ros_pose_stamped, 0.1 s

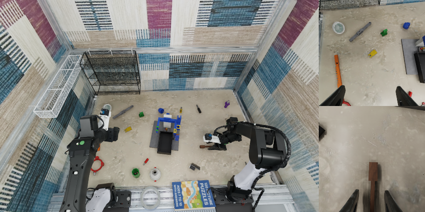R 264 -250 27, 2 60 -80, 100 -4 0, 36. L 281 294 238, 69 -14 -71, -18 -98 1, 73. Camera -112 48 915, 62 0 -79, -3 -100 -2
right_pose: {position: {x: 0.2636, y: -0.2496, z: 0.0273}, orientation: {x: -0.685, y: -0.655, z: -0.229, w: 0.221}}
right_gripper: {position: 0.0365}
left_pose: {position: {x: 0.2805, y: 0.2942, z: 0.2379}, orientation: {x: 0.922, y: -0.082, z: 0.376, w: 0.040}}
left_gripper: {position: 0.0729}

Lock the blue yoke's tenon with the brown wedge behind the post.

right_pose: {position: {x: 0.2665, y: -0.2444, z: 0.0196}, orientation: {x: -0.685, y: -0.655, z: -0.232, w: 0.219}}
right_gripper: {position: 0.0368}
left_pose: {position: {x: 0.2804, y: 0.2940, z: 0.2377}, orientation: {x: 0.922, y: -0.083, z: 0.376, w: 0.041}}
